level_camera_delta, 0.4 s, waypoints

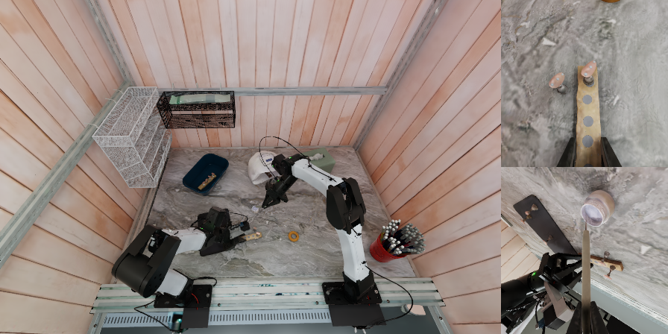R 58 762 423, -60 70 -40, 80 54 -26, 7. L -35 854 319, 72 68 16, 21 1 -98, 22. Camera 871, 0 77 64, 100 0 0

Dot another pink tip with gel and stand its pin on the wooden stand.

R500500500500500500493 L505501492499530499478
